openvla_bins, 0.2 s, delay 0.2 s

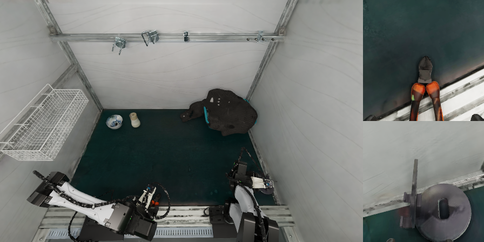R 416 322 799, 87 18 46, -5 96 -28, 41. L -150 388 703, 24 14 96, 90 33 -27, 83. Camera 883, 0 -65 -76

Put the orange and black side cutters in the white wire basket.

128 128 128 128 128 128 113 129 138 140 130 126 129 196
